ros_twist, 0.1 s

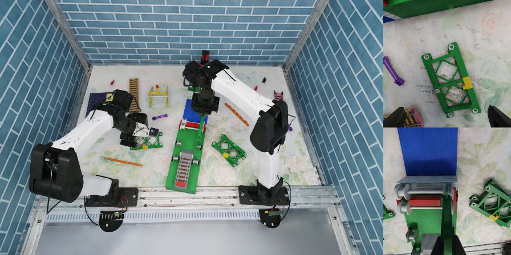R 296 -58 176, 3 1 -100, -19 -98 -2, 11. L 241 198 107, 16 -32 -93, -93 26 -25, 92. Camera -171 13 890, 49 -3 -87, -1 -100 2

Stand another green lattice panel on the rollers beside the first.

right_twist: {linear: {x: -0.006, y: -0.001, z: 0.000}, angular: {x: 0.00, y: 0.00, z: 0.00}}
right_gripper: {position: 0.000}
left_twist: {linear: {x: 0.027, y: 0.038, z: -0.057}, angular: {x: 0.31, y: 0.26, z: 0.47}}
left_gripper: {position: 0.092}
